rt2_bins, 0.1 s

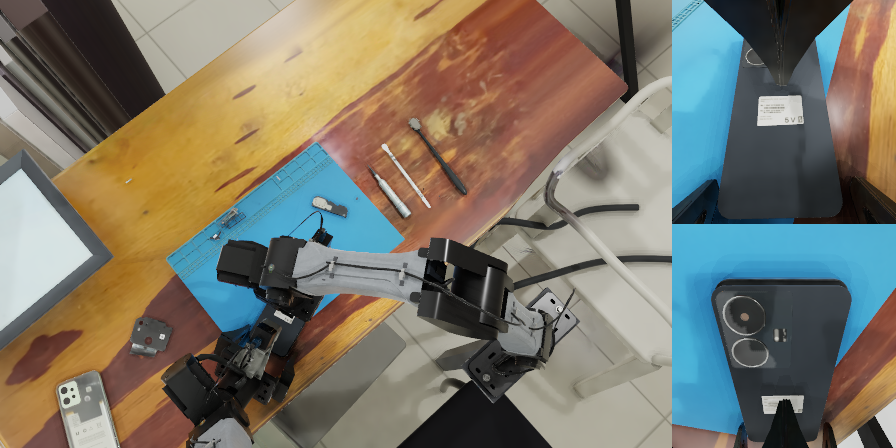R 309 27 44, -4 8 -100, -94 -35 0, 0. L 281 102 17, 26 -72 -64, -94 -34 1, 92. Camera 152 61 1090, 20 -17 -97, -65 -76 0

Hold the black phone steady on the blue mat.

0 129 128 129 127 127 128 255 126 126 128 127 128 126 0
